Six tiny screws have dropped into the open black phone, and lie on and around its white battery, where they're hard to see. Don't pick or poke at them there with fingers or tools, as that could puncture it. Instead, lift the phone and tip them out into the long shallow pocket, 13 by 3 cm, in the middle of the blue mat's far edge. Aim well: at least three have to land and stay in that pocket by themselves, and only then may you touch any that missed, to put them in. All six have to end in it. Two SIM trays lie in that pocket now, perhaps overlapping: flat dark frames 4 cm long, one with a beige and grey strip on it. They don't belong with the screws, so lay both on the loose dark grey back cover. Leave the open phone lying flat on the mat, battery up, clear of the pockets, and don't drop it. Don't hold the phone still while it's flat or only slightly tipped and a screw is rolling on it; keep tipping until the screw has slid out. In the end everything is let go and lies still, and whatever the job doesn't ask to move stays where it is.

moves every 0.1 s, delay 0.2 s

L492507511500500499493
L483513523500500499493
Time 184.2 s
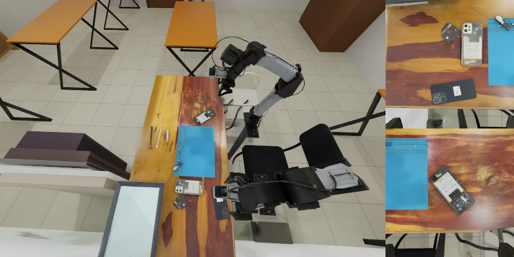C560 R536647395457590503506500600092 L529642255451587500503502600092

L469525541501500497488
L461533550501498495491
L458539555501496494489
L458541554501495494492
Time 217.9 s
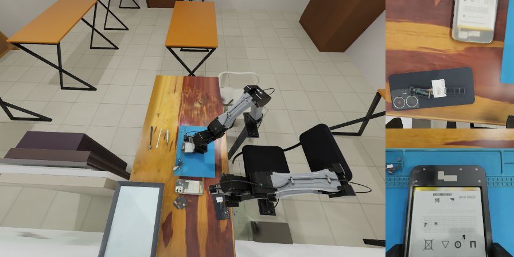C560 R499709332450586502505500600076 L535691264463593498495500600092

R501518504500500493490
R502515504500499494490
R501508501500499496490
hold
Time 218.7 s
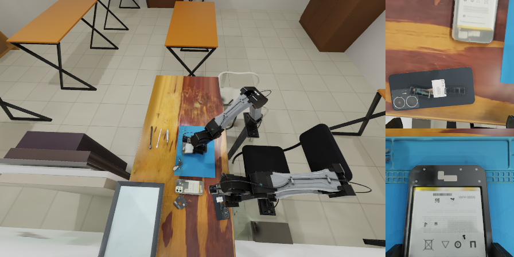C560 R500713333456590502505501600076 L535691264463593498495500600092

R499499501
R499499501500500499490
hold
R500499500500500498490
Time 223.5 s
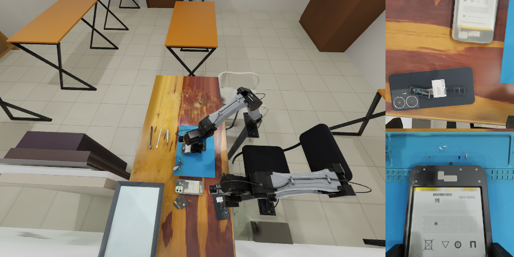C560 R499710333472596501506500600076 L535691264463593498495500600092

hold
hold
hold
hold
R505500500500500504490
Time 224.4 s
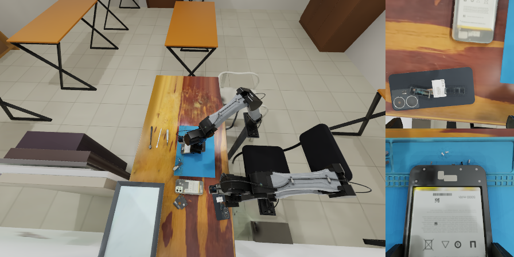C560 R498712333466594500505502600076 L535691264463593498495500600092

R525501503506502524490
R521506506506504520490
R519510509506505514490
R514509510505505509490
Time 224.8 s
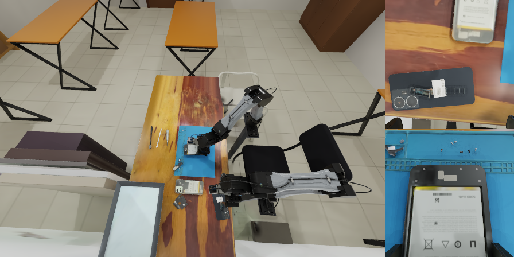C560 R504715331444583499502502600076 L535691264463593498495500600092

R509506508503504506490
R506504506502503504490
R507504505502502502490
R508505505502502501490
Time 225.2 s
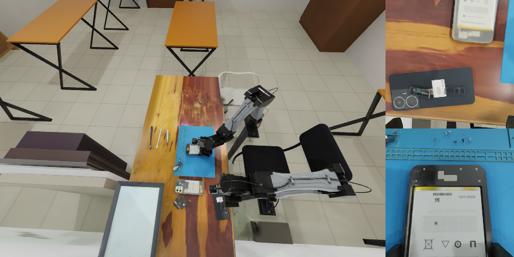C560 R507718332437577502504500600076 L535691264463593498495500600092

R508505505502502501490
R507504504502502501490
R508504505502502501490
R508504504502502501490
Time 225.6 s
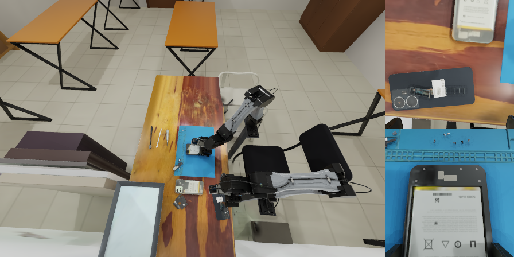C560 R507718332436577502504500600076 L535691264463593498495500600092

R506503503
R505502502
R503501502
R503501502
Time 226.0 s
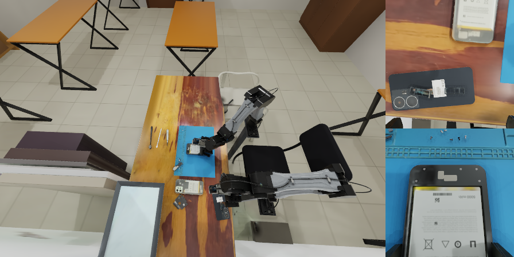C560 R508719333435576504505499600076 L535691264463593498495500600092

R502501502
R502501502
R502501501
R502501501
hold
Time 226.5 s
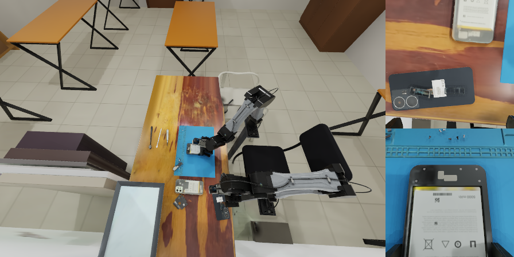C560 R508719333435576505506499600076 L535691264463593498495500600092

R501501501500500499515
R501501500500500499515
R499493498499500501510
R496485496497499503500
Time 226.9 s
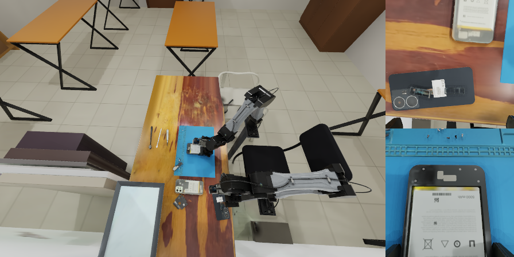C560 R508719333435576505506498600085 L535691264463593498495500600092

R494475495495499506500
R492466493494499508500
R494458494497499504500
R497455497501499498500
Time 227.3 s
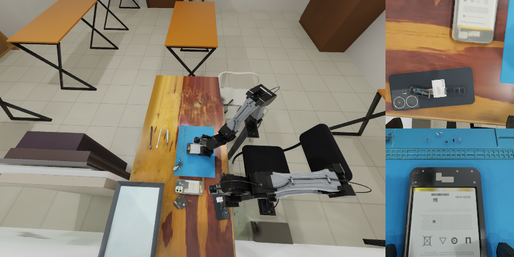C560 R508716333434575505506500600090 L535691264463593498495500600092

R494456494
R487455489497499504500
R488467490497499504500
R489478491497499504500
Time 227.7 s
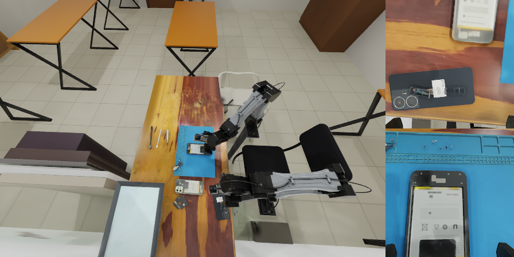C560 R511708335438578508506495600090 L535691264463593498495500600092

R489483491496499504500
R490484491496499504500
R490484491496499504500
R490484491496499504500
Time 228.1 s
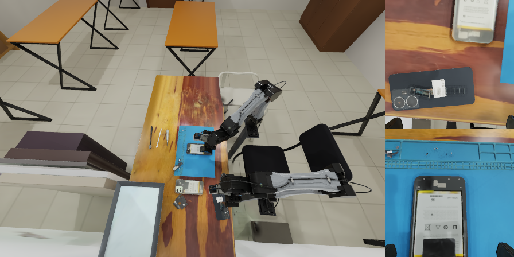C560 R511705335438578508506495600090 L535691264463593498495500600092

R492486493497499504500
R494490495498499503500
R496495497
R498497498
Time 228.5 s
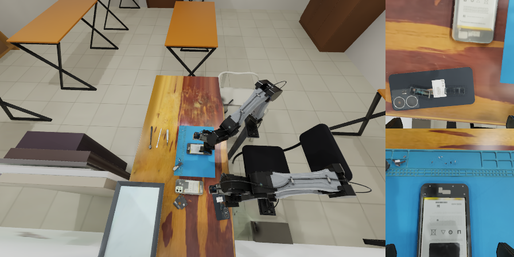C560 R509702334436577506506497600090 L535691264463593498495500600092

hold
hold
hold
hold
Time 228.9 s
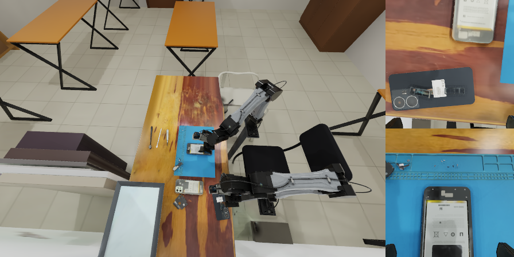C560 R508701333435576505505498600090 L535691264463593498495500600092

hold
hold
hold
hold
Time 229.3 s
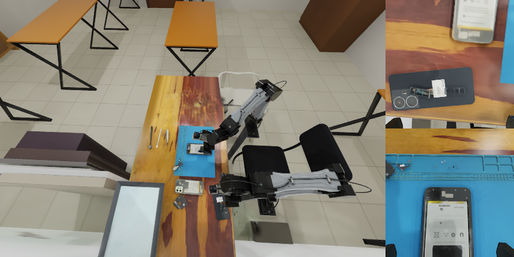C560 R508701333435576505505498600090 L535691264463593498495500600092

hold
hold
hold
hold
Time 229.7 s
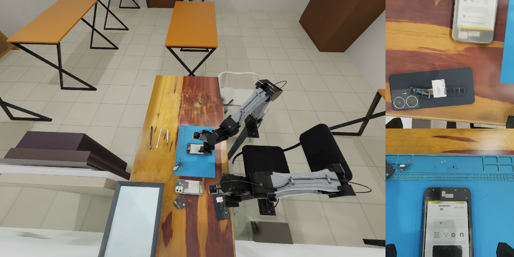C560 R508701333435576505505498600090 L535691264463593498495500600092

hold
hold
hold
hold
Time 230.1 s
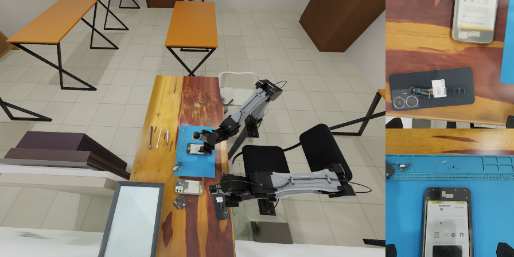C560 R508701333435576505505498600090 L535691264463593498495500600092

done
